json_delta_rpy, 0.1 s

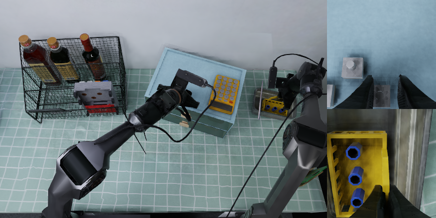R 460 -478 73, 12 -4 -99, 96 -25 13, 5. L 413 -78 190, 56 -33 -76, -49 -87 2, 19. Camera -1 1 937, 43 -1 -90, 0 -100 1

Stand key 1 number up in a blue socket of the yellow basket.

{"right": {"grip": 0.00}, "left": {"grip": 0.20}}
